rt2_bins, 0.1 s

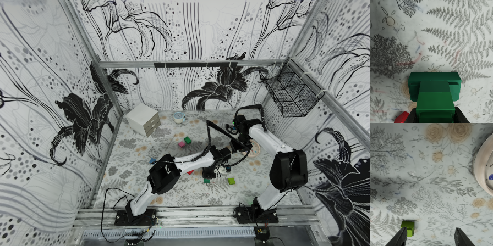R 303 -252 126, -1 -1 -100, 17 -98 0, 53. L 196 -69 59, 0 3 -100, -100 0 0, 31. Camera -119 54 906, 64 0 -77, -2 -100 -1

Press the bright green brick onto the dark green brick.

0 128 128 128 128 128 128 103 128 128 128 128 128 128 255
